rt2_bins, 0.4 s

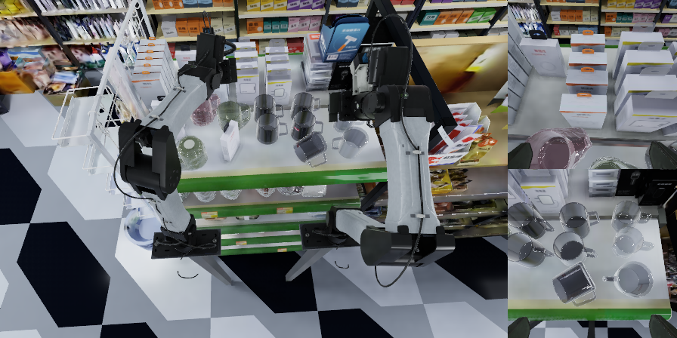R 259 -241 296, 64 1 -77, 1 -100 -1, 92. L 485 116 240, 81 3 -58, 3 -100 0, 91. Camera -188 23 827, 47 -2 -88, -6 -100 -1

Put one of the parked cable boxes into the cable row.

0 128 128 128 128 128 128 0 104 196 128 128 142 128 0
